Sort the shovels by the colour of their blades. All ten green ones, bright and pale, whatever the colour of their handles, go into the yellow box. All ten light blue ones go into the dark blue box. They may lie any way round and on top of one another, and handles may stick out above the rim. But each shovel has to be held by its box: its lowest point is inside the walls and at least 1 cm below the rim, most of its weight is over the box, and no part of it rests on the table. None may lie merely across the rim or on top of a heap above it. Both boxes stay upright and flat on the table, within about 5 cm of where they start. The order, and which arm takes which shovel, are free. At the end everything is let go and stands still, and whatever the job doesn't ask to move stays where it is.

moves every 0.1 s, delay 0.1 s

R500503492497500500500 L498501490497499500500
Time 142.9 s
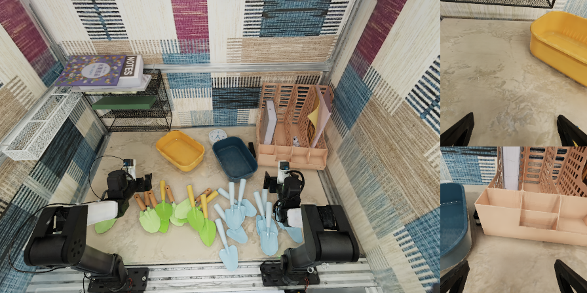C551 R558699377500533594600498501092 L406704377503553585600497499093

R501506484495501500500 L497501480493498501500
R500516462487502499500 L501495462490495503500
R500524443481504498500 L505487450488492505500
R499525420469507497491 L526488444484489507491
R497527404458509495491 L542496442478487508491
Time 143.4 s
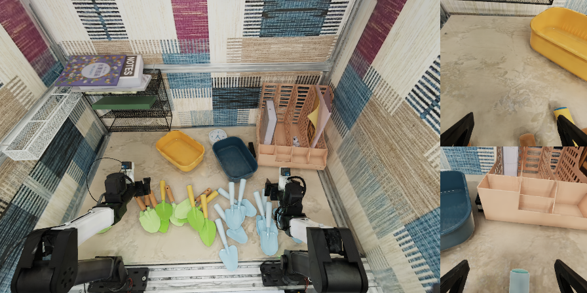C551 R558700364502542591600497499089 L410697366499557582600500502090

R495519405454510497480 L556506446472485507480
R495515405449512497485 L555504452470481506485
R493506404447513499477 L555500457471477504477
R493497403448514500485 L556501457471475503484
R495496407452515500483 L556501459475475501482
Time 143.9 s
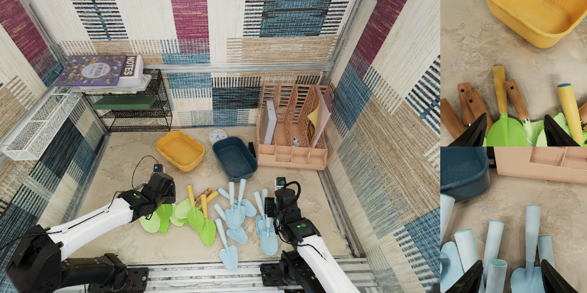C551 R550698343502571571600498499059 L442696352495579562600502505060

R498498413458516500490 L556500463479475500490
R501503435470515500494 L541498473487479499495
R503501457483514500500 L530497483493483498500
R505498477492512500500 L509499488496488500500
R505495489497508500500 L498500492497492501500
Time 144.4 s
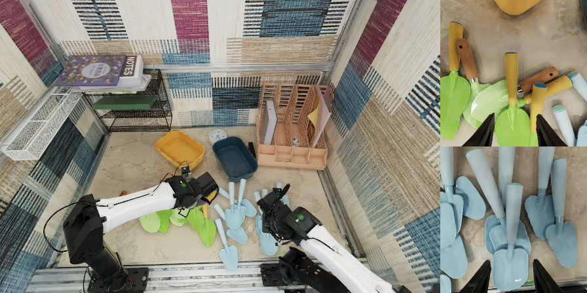C551 R544696320503592538600501491046 L468695345490589545597499523047

R506494496499506499500 L493501494497495503500
R505494498500504498500 L493500495497497503500
R505494499500502498500 L494500495498498503500
R504494499 L495500496498499503500
R504495499 L496500497498500503500
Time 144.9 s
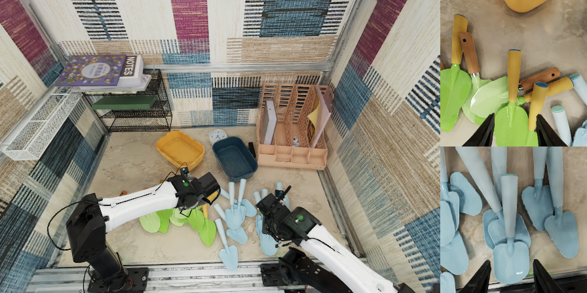C551 R544696318504593536599502485046 L468695344488589544596499528047

R504497499 L498499498
R503499499
hold
hold
hold
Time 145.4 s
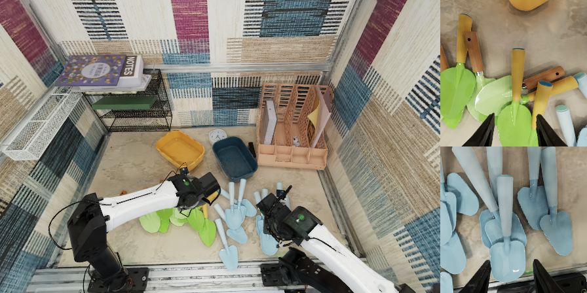C551 R545695318506593536599499484046 L467694343486590542596502529047

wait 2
R492505514503499503500 L503505511502500497500
R486511527506498505500 L506510521504501495500
R486527533505497505500 L502523538505502495500
R490544532503496503500 L496536550505502497500
R494548520500496501500 L491546545503502500500
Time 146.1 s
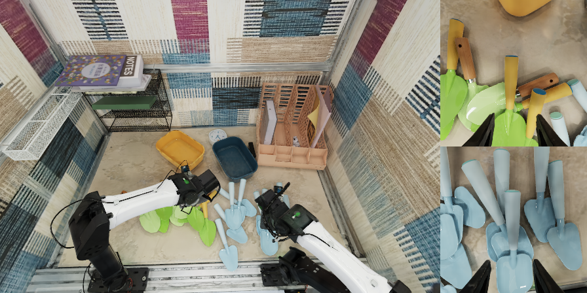C551 R544699324505592540599501483046 L468697349489589545596498528047

R495543513500496501500 L493547535502503500500
R495532508501496502500 L497540520501504500500
R497527504500497503500 L499534513501504499500
R499520501499498502481 L500527508501503499500
R500516499498498502481 L497523506
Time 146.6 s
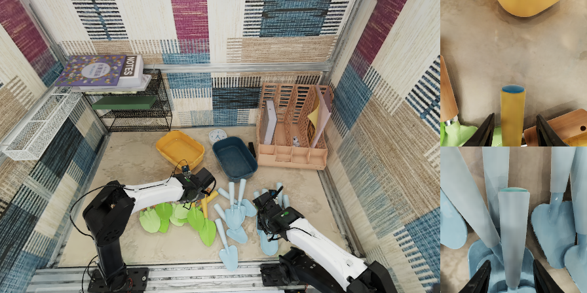C551 R544713327507593537599498486037 L464715359486589544596501527047

R501512496497499501462 L496518505500501499487
R502511492496499501472 L496514505500501500487
R504503487494499499481 L495511502499500501460
R506495483492499498481 L494509499498500501466
R504469485493497499481 L490498495497500503478
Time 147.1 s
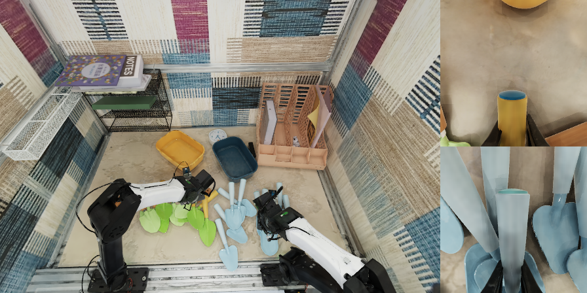C551 R545714326508593535599496486019 L464718360486589544597502526023

R501444492496496501490 L487490491495500505478
R486430517504491505490 L484464490495498506478
R477432534507486506490 L484439490496496506490
R467455554507480505490 L483419506500488502490
R459472571507476503490 L480410519504480500490
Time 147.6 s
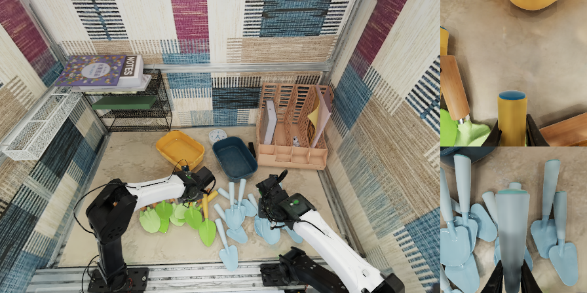C551 R540689334501590543600502494019 L462710358481590539596509527023

R454487580507472502490 L464429541505472501490
R451488584509470503490 L449451555504467503490
R453485584511472504490 L440480564500466505490
R455483583511474504490 L440494565499468505490
R465487566508480503490 L455496552500478503490
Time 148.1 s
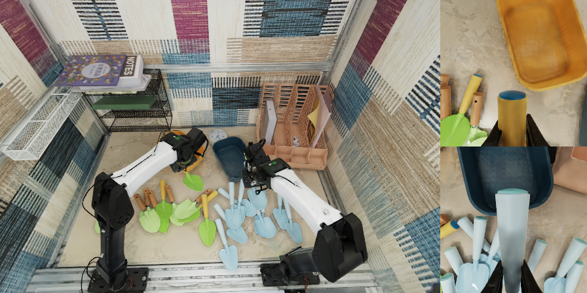C551 R523685367488589545597500525019 L450685385471588537578500562023

R475491548506485502490 L469492539503485501490
R486494525504491502490 L482492518502493502490
R492496512502494502490 L492494506501497502490
R496498507502496503490 L493499499500498503490
R496499505501497503490 L493501499500498503490
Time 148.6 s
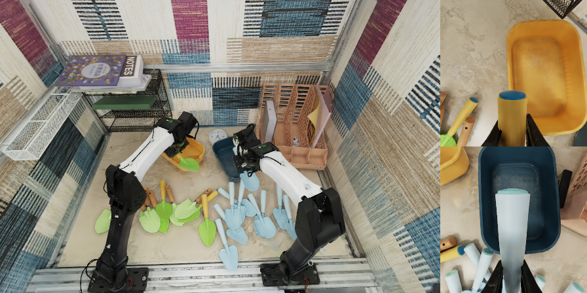C551 R518683377485587547594497535019 L443683395467587536570497571023

R497500505501498503490 L494501501
R497500505501498503490 L494501501
R497500505501498503490 L495501501
R497500504 L496501500
R498500503 L498502500
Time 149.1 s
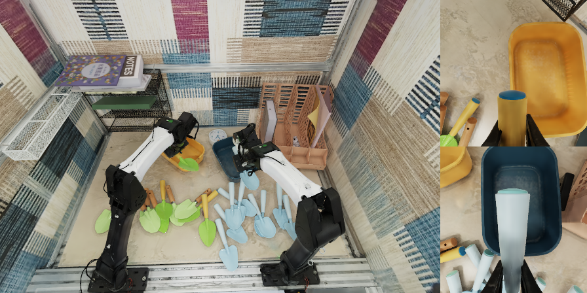C551 R517683378482587547593499537019 L442683395466587536570498572023

L499502500
L499502499
L500502499
hold
hold
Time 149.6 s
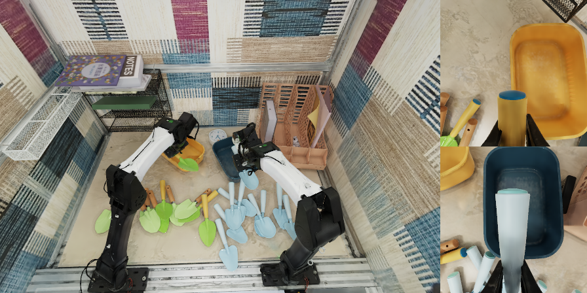C551 R517683379481586547593500538019 L442683395465586536569499572023

hold
R498505504497501498490 L498501512503500498490
R496510509495501497490 L497502525507500497490
R488519525489501495490 L487507547513500496490
R481527536483501493490 L477510566519500496490
R472531553485501494490 L468517572517500498490
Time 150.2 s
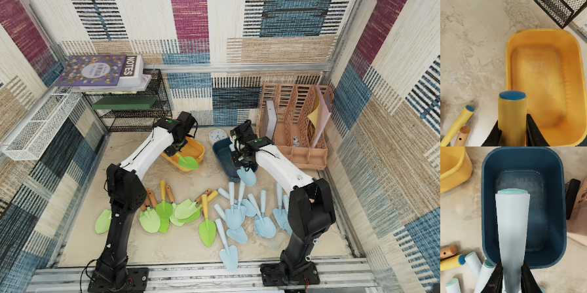C551 R514686386483589543593500538019 L439685401465585539568494573023

R469534559488502495490 L464523572515501500490
R475543547493502497490 L474536558506503504490
R480549536498502499490 L484542545500504507490
R490552511497501499490 L497536533499505507490
R494547503 L505530522500505506490
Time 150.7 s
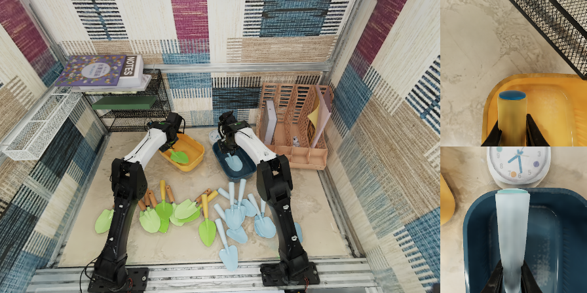C551 R503702410486592536593500537019 L425704421461582542566494574023

R497536497499501500490 L505518511501504503490
R500534490496501498490 L506508510503503501490
R503529484493501497517 L506499510504502500514
R505528479490501496517 L505497508504502500513
R506527477489501495515 L505497506503502500512
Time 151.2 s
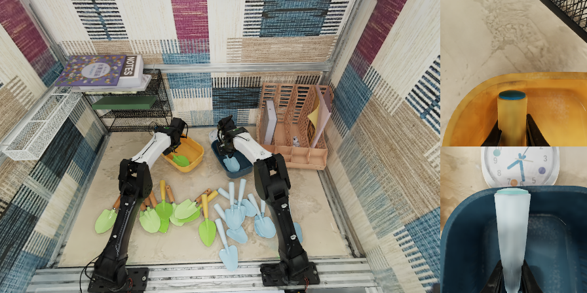C551 R502709414484590540593500537027 L425713423459582540568499573029

R504520481491501496500 L505497506502502500500
R504512481492501496500 L506490500501502501500
R505507479492501496500 L507483495500502502500
R505493477492501497500 L513464489
R505478476493501497500 L518445485503502500500
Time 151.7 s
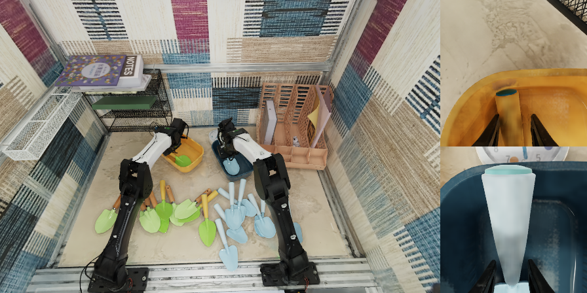C551 R503712411486592535593500537034 L425713422458582539569501573035

R507460475497502499500 L530435474506504498500
R507442477502502501500 L539432462509506496500
R513438465507503503500 L546442446507510495500
R520446452508503503500 L551456442508512493500
R527469437505504502500 L550474438505515493500
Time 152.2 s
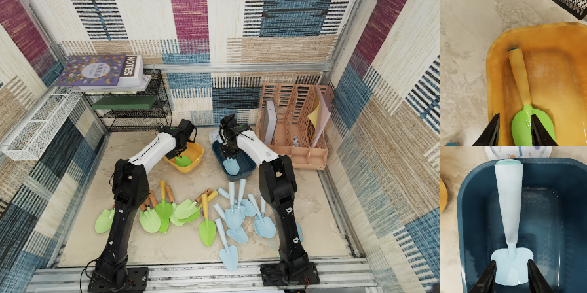C551 R506700403486593535593500536034 L438700404460583539575504566035

R528483438506504501500 L549486436502516493500
R530493437505505501507 L549490435500518493507
R532496436505505501507 L550489435499519492507
R532495437506505501506 L550488433498520491506
R533495436506505501500 L550488431498520491500
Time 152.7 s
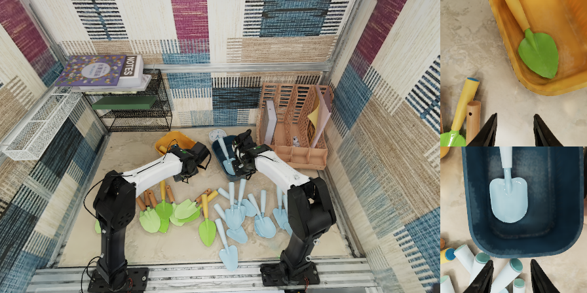C551 R519695375486591538594501534041 L455699374470585543589508546041

R534497435505505500500 L549490430497518492500
R535500434503505500500 L548492429496517492500
R533502439502505500500 L546494431496514493500
R532505442500504499500 L541495431496512494500
R525506456499504499500 L531494447497507494500
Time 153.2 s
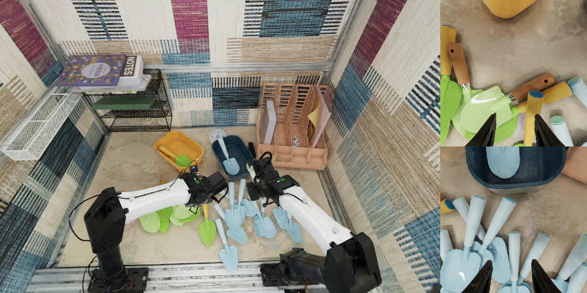C551 R530692351484587546595501531042 L474699346484588545598507520043

R519508468499503498500 L522493461498503493500
R512509480497503498500 L510491480498500494500
R509511486497502498500 L503491491498498495500
R508510489496502498500 L501491495498499495500
R507510490497502498500 L502491496499499495500
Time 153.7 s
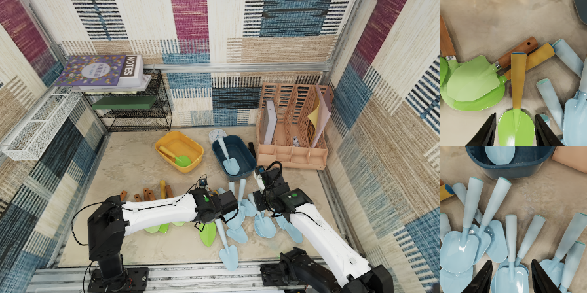C551 R535692343484586548595501530043 L481700334488589545599505515043

R506508491497502498500 L502491496499500495500
R506508491497502498500 L502491496499500495500
R505507492498502498500 L502492497499500496500
R504504494 L502495498
R502502497 L501499498
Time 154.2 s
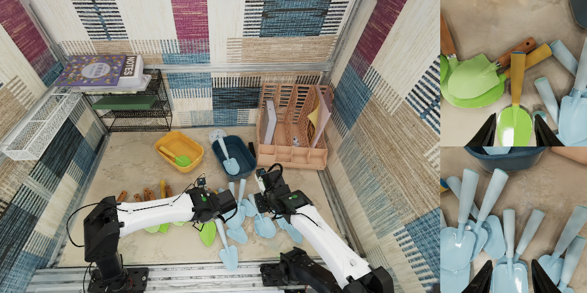C551 R536693341486587547596500528043 L481697334491589545599502516043

hold
hold
hold
hold
hold
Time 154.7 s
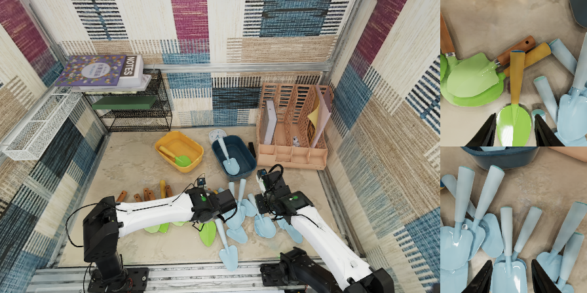C551 R537694341487587547596500527043 L481697333492590544599501516043

R494506507499498500500 L505509508501501498500
R490512513497498500500 L510517516502501495500
R483528524492496499500 L510534521502503495500
R477538534489495498500 L508547525502504497500
R478538534493495499500 L505551520501504500500
R479531533501496502500 L505550514500504501500
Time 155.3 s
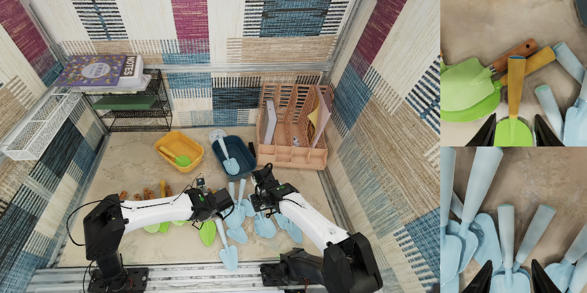C551 R535707345493594533596498528043 L481706338494589545599499515043

R484522525505497504500 L506538509500503500500
R489522517505497504500 L505530508500503500500
R493522508502497502500 L504522508500502500491
R495520504500497502500 L502520507500502501491
R495515503500497501495 L498516503499501502460
